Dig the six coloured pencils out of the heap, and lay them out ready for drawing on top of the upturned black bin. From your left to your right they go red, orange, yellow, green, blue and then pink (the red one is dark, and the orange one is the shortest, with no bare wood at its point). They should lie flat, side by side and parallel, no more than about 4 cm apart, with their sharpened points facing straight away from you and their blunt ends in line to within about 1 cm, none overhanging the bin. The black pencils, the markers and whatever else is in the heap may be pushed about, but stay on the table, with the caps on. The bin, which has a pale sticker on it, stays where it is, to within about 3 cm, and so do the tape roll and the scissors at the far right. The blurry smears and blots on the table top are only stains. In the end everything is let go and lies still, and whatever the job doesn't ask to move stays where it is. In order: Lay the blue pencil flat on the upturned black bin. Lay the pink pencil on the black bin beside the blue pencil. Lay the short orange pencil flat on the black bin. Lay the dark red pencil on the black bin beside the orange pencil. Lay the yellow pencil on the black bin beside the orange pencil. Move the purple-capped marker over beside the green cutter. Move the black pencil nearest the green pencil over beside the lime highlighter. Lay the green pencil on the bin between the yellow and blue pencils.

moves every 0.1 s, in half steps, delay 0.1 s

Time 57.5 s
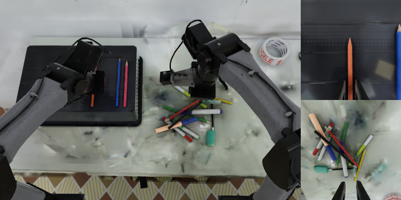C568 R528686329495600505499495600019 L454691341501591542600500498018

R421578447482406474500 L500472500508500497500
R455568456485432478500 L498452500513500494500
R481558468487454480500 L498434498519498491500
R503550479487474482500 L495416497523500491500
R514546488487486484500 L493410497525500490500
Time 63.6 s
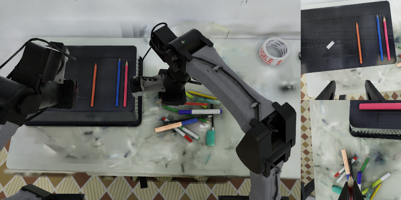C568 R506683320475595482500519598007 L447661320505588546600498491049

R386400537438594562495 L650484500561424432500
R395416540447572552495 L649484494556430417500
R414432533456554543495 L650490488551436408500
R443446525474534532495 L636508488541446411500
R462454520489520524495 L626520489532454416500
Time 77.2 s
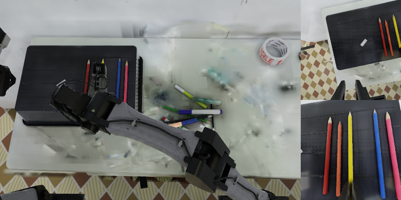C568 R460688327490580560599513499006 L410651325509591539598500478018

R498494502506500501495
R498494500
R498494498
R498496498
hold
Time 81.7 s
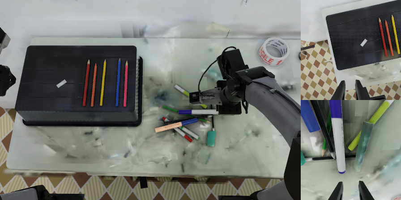C568 R555706328500599515498485599027 L410651325509592539598500478018

R490518487491500509500
R492518487489500510500
R492518485489500508500
R492514489491500507500
R494510489493500505500
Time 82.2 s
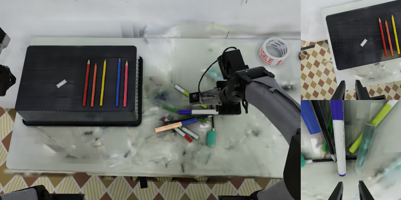C568 R554707328498599513498487599027 L410651325509592539598500478018

R497504492
R499502496
hold
hold
hold
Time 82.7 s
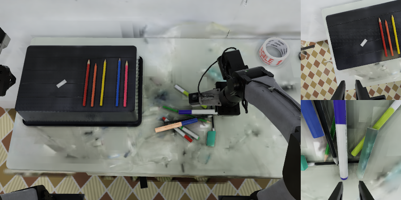C568 R553708327495599512498488599027 L410651325509592539598500478018

hold
R504512497495500497500
R503522495491500497500
R505536491487500496500
R504540489485500494500
R504536489487500496500
R505530491489500496500
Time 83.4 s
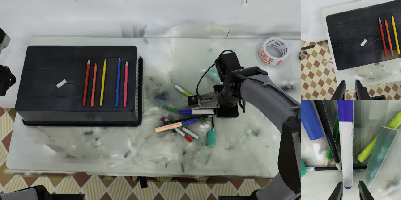C568 R554714325497600504498496600027 L410651325509592539598500478018

R503520493491500497500
R503518493493500497500
R503512495
R502504498
hold
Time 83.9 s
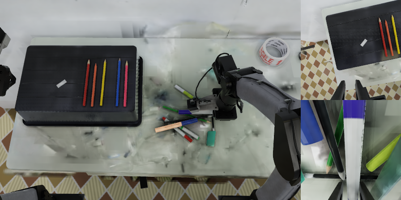C568 R554718324498600498498502600027 L410651325509592539598500478018

hold
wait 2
R502502500500500498474
R502502500500500498474
R502502500500500498486
R502502500500500498486
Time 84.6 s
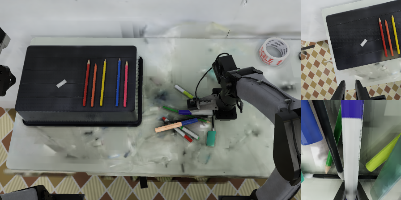C568 R554718324498600498498502600016 L410651325509592539598500478018

R502502500500500498486
hold
R501486504504500499490
R499472510510500501490
R499444518519502503490
R498414529525502504490
R523396559523514503490
R547388586516526500490
R571440597508536497490
R580504579497540494490
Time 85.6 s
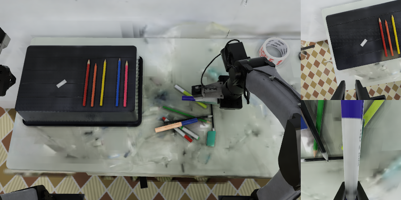C568 R557706335497599510505490599016 L410651325509592539598500478018

R568554534485532494490
R551556517485524496490
R527528516493514497490
R513512520500510498490
R507508517500506498490
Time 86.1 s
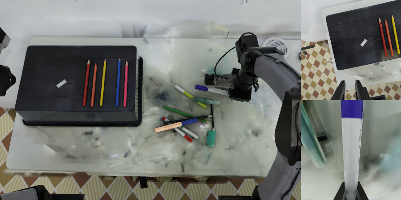C568 R569717339500600500521500598016 L410651325509592539598500478018

R504512514500506498490
R505502518
R505500518
R505500518
R504500516
R505500518504504497514
R504500516502504498513
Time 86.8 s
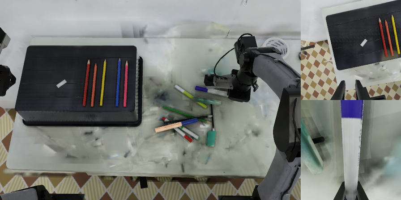C568 R569718339500600498521502598016 L410651325509592539598500478018

R504500516502504500511
R503500510
R503486510506502499500
R502472512510502501500
R502452516516502500500
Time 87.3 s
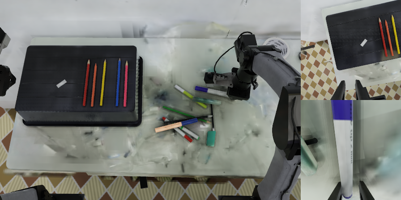C568 R569718341501600498523502597028 L410651325509592539598500478018

R501434520522500501500
R494426517522508501500
R490418516523518503500
R481420509517542506490
R472426500511562508490
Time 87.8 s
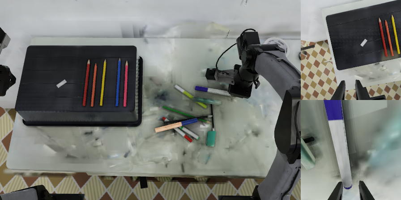C568 R569714343501600504532496595024 L410651325509592539598500478018

R460426490506590511500
R448422477502608514506
R441420468498622514506
R442422464496632515500
R443428460494636515500
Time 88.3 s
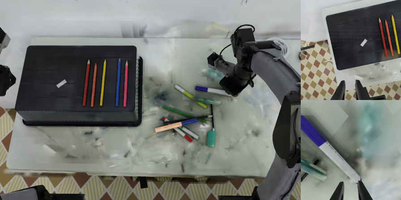C568 R563709342500600503582498557024 L410651325509592539598500478018

R445434456494640515500
R445438454494640513500
R445440454494640513500
R446448449492640511500
R450454447489642510500
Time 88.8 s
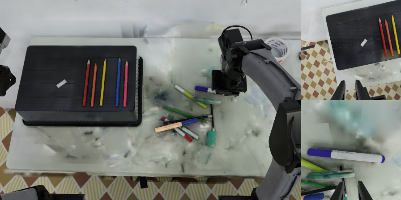C568 R554705337498600499597502477024 L410651325509592539598500478018

R453462440489642508500
R454468434487642506500
R459476429484634504500
R464480433484626502500
R475488441486598500500
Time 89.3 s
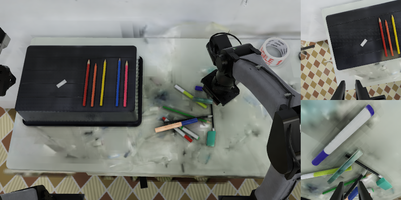C568 R547705330495600495555499416024 L410651325509592539598500478018

R482494448486572498500
R490502457486544498500
R492510463486524498500
R495508464488510500500
R495506466488504500500
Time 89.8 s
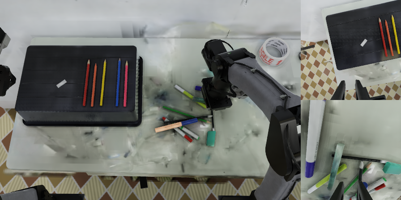C568 R546707327495600492519493402024 L410651325509592539598500478018

R493502469490500499500
R494498471492498501500
R494498471492498501500
R494496471492498501500
R494496475494498501500
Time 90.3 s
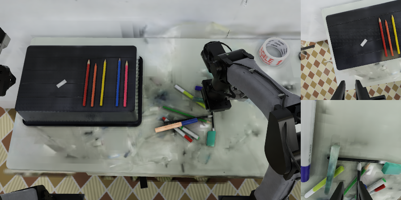C568 R545709325495599489517490402024 L410651325509592539598500478018

R497492480
R500490486
R503488491
R503488493
R502490498
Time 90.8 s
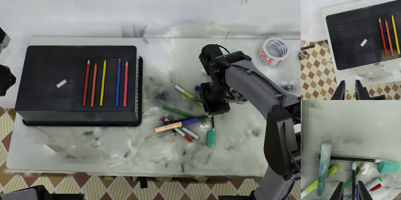C568 R545709323495599486518487402024 L410651325509592539598500478018

R500490500
R500494500
hold
hold
hold
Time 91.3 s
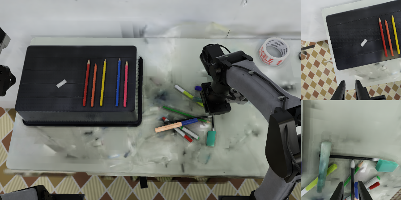C568 R545708322495599487518488402024 L410651325509592539598500478018

hold
R498508500498498498500
R498516498494498499500
R498514498
R498514498
R500514500
R498514500
R498514500
R498514500
R498514500
R498512502
R500518500495498497500
R502526498491498497500
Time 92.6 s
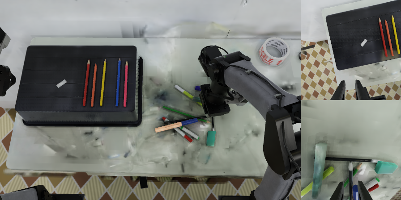C568 R545710321496599484518485403024 L410651325509592539598500478018

R503532495489498496500
R503536495489500496500
R504528497491500495500
R504522497493500497500
R502512502
